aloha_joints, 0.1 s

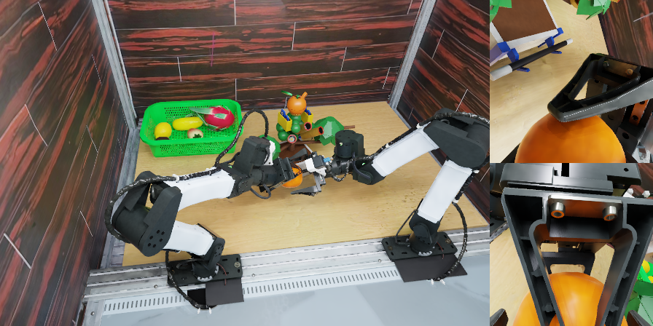R joints 44 89 29 45 -46 -41, 187 42 150, -2 98 -18, 87 11 49, 92. L joints -47 56 27 -1 16 -51, 188 43 155, 37 -79 -48, -27 -59 76, 70. Camera -462 256 835, 72 -9 -68, -12 -99 0
[-0.817, 0.977, 0.472, -0.011, 0.280, -0.892, 0.75, 0.770, 1.561, 0.515, 0.789, -0.805, -0.710, 0.98]

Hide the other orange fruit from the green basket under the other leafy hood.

[-0.817, 0.979, 0.472, -0.010, 0.280, -0.892, 0.59, 0.766, 1.558, 0.508, 0.809, -0.811, -0.709, 0.98]
